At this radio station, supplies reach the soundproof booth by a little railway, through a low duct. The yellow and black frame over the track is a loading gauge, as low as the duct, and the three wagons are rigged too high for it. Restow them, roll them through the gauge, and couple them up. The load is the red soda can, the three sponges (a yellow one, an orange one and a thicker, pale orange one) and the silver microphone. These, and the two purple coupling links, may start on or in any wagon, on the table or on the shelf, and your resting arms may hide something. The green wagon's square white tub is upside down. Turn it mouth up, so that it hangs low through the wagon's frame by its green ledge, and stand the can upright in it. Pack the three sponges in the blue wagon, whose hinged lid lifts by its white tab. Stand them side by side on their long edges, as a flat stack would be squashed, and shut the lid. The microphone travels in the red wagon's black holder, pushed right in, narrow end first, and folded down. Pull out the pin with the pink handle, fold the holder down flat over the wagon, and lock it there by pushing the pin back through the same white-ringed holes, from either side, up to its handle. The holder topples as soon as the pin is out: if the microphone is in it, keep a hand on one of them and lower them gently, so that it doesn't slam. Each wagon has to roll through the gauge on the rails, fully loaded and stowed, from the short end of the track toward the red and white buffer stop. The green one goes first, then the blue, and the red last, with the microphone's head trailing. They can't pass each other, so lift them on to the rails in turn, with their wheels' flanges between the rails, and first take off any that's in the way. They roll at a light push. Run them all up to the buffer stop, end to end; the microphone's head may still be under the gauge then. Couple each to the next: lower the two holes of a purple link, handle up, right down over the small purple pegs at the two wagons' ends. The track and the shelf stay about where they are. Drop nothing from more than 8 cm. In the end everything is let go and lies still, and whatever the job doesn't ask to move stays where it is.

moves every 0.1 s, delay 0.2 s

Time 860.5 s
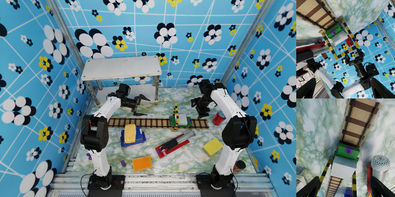C550 R574687376479598504517508402088 L499674374591541502520451585091

R467517496492516508500
R479517494492510505500
R488513495494506503500
R495508497496504501500
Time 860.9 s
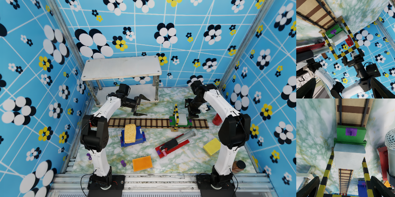C550 R564690376472596504500504400088 L499674374591541502520451585091

R498507497497502501500
R498507496497501500500
R498507495497500500500
R498506496
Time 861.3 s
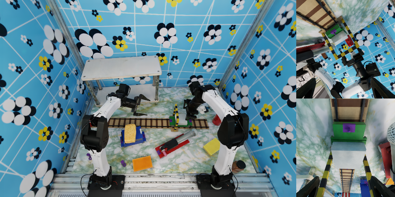C550 R564690376471596504496503400088 L499674374591541502520451585091

R498504497
R499503498
hold
hold
